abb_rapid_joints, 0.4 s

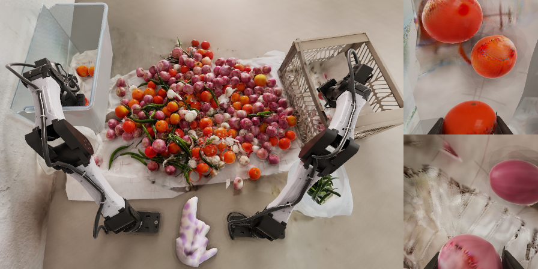R joints -31 150 142 -51 -7 21, 549 -535 72, 52 -15 -84, -68 -67 -30, 54. L joints 31 137 127 -76 -7 22, 403 499 82, 1 15 -99, 17 -97 -15, 43. Camera 53 -13 837, 34 0 -94, 4 -100 1
T_ROB_R: MoveAbsJ [-30.9,149.8,141.9,-50.7,-7.5,21.0], vmax, fine, tool0;
T_ROB_R: g_MoveTo 53.8;
T_ROB_L: MoveAbsJ [31.2,136.6,127.4,-76.2,-6.6,21.8], vmax, fine, tool0;
T_ROB_L: g_MoveTo 42.8;

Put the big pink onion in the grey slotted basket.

T_ROB_R: MoveAbsJ [-29.3,152.6,144.8,-51.4,-5.2,19.6], vmax, fine, tool0;
T_ROB_R: g_MoveTo 51.1;
T_ROB_L: MoveAbsJ [31.7,138.7,125.5,-75.7,-6.9,19.6], vmax, fine, tool0;
T_ROB_L: g_MoveTo 41.3;
